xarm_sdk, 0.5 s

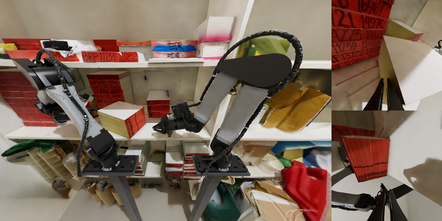R 170 60 64, 28 86 -43, -12 -41 -90, 10. L 270 404 101, 69 -65 -33, -59 -76 27, 9. Camera -247 0 413, 87 0 -49, 0 -100 0
right.set_servo_cartesian([169.8, 60.1, 64.0, -115.5, -0.7, -18.1])
right.set_gripper_position(93)
left.set_servo_cartesian([270.4, 403.9, 101.2, 140.9, -64.9, -1.2])
left.set_gripper_position(81)

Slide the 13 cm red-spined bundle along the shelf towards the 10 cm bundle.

right.set_servo_cartesian([169.9, 60.2, 64.2, -115.4, -0.7, -18.1])
left.set_servo_cartesian([247.8, 372.4, 105.9, 130.4, -58.6, 6.4])
left.set_gripper_position(94)
